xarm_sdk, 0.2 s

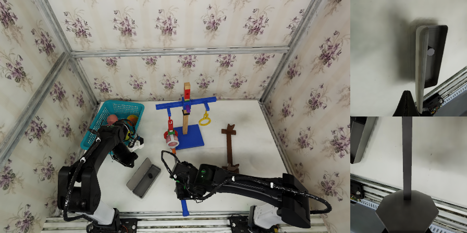R 104 3 112, 0 30 -95, 10 -95 -30, 20. L 246 240 107, -13 -22 -97, -54 -80 26, 0. Camera -113 27 923, 63 0 -78, -2 -100 -1
right.set_servo_cartesian([103.9, 3.5, 111.9, -162.5, -1.9, 5.2])
right.set_gripper_position(180)
left.set_servo_cartesian([245.8, 240.2, 106.9, 165.2, -0.7, -33.8])
left.set_gripper_position(0)

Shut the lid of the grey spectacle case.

right.set_servo_cartesian([103.9, 3.4, 111.9, -162.5, -1.9, 5.0])
right.set_gripper_position(78)
left.set_servo_cartesian([245.5, 240.8, 107.0, 165.5, -0.8, -33.7])
